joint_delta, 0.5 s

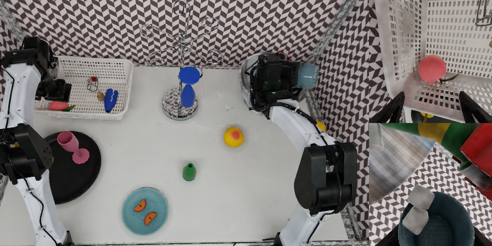R joints 7 110 85 -3 62 -100, 507 -392 234, 51 -83 -23, 60 15 79, 78. L joints 10 134 134 -76 -9 10, 494 423 122, 19 20 -96, 4 -98 -20, 83. Camera -12 4 851, 49 -4 -87, -2 -100 3

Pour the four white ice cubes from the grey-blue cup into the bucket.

R510516522475521446459 L500500500500500500501
